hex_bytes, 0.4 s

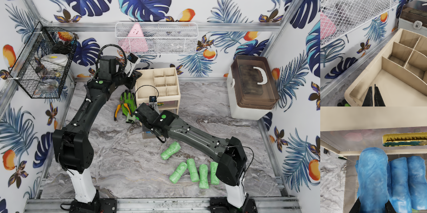R -27 762 431, -10 80 59, 99 5 10, 27. L -93 649 616, 64 44 63, 69 4 -72, 5. Camera 944, 1 83 56, 100 -1 0

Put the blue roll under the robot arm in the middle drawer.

743822967800800800C578008018008138007F6F15
